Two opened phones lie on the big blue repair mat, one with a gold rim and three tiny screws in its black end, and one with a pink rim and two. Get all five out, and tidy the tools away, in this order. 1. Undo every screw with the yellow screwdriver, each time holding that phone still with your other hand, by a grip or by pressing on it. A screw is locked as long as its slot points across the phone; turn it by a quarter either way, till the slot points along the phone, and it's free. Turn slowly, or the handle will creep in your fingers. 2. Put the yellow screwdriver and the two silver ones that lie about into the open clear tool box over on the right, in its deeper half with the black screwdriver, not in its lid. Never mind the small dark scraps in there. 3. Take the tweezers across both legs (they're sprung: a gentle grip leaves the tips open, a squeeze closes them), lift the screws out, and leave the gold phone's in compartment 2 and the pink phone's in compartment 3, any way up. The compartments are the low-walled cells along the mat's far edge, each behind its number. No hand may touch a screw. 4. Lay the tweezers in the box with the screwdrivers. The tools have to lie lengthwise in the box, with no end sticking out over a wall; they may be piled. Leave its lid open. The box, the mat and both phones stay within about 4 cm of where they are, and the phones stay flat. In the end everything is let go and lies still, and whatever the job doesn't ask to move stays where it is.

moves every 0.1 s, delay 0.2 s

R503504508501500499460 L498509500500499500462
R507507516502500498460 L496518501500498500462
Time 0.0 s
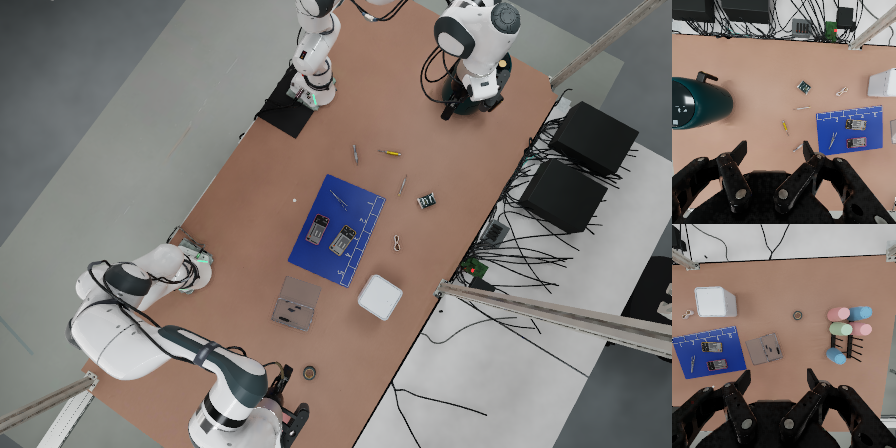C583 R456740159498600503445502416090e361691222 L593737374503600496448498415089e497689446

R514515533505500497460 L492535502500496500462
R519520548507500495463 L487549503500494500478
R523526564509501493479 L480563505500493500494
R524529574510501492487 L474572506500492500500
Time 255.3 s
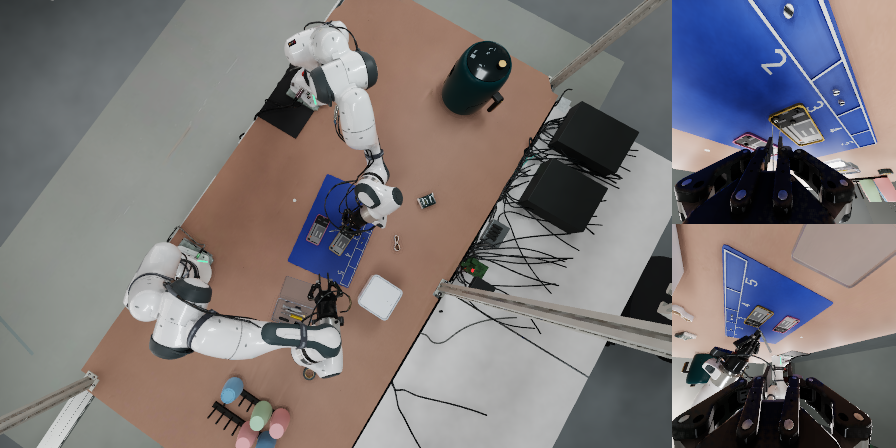C583 R488803236490550586401500489030e394713211 L506846287444579475541500409013e506724394

hold
L502501500
L503502501
L505502502
L505502502
L505503503
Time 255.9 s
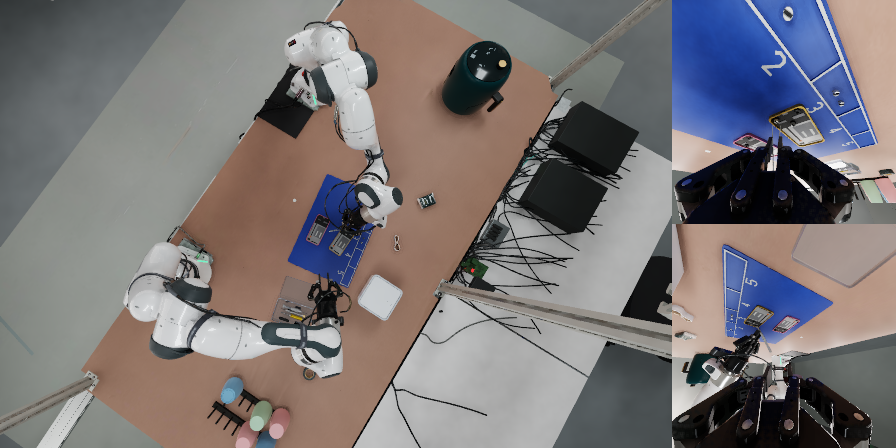C583 R488803236490550586401500489030e394713211 L506846287444579475540499409013e506724394

L505503503
L504502502
L503502501
L502501501
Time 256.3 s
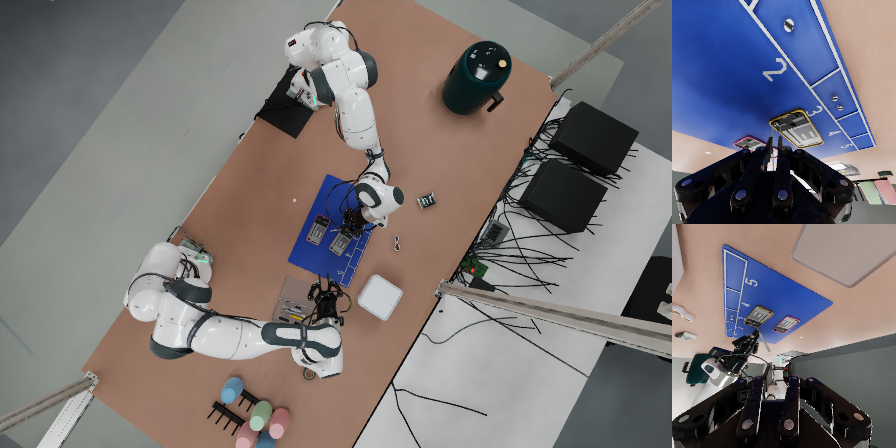C583 R488803236490550586401500489030e394713211 L507847287445579475541500409013e506724394

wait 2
L501501500500501501493
L501501500500501501493
L501501500500501501493
hold
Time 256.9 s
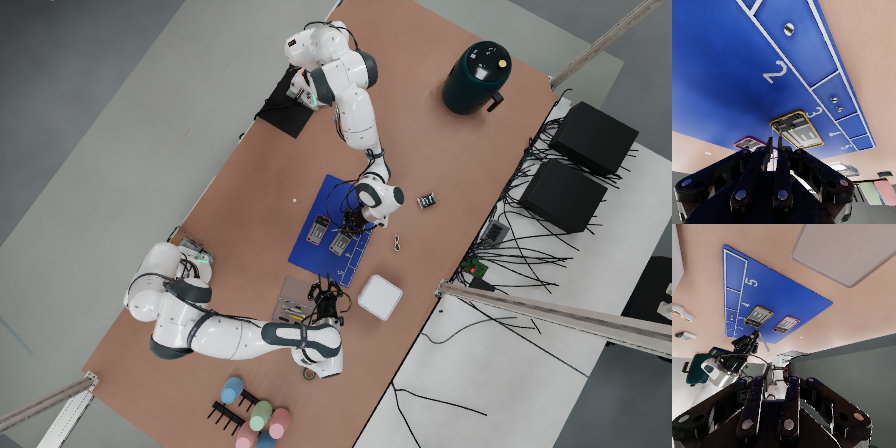C583 R488803236490550586401500489030e394713211 L508847288445580475541500409010e506724394

hold
hold
hold
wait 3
L499501498
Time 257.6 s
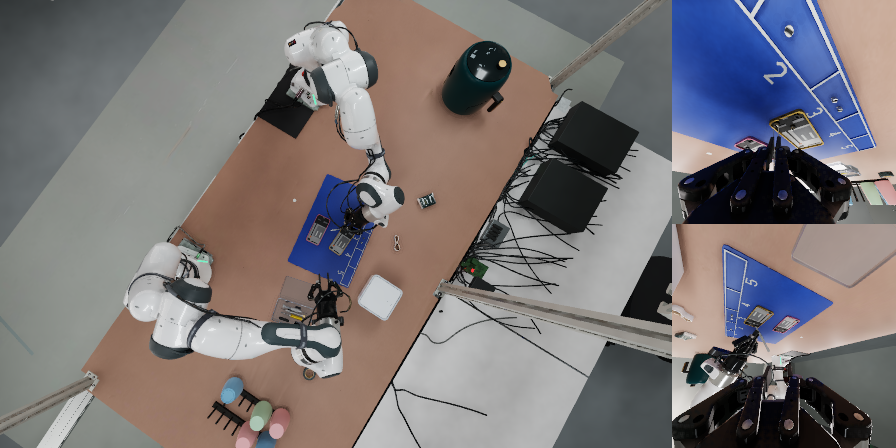C583 R488803236490550586401500489030e394713211 L508847288444579475540500409008e506724394

L499501497
L499501497
L499501498
L499501498
